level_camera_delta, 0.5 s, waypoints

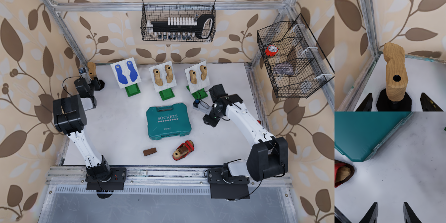R 189 817 377, -18 97 15, 57 -2 82, 34. L -483 825 671, -22 28 94, 97 -1 23, 62. Camera 947, -2 88 47, 100 2 0

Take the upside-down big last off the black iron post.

R500500500500500500501 L500513494493498501501
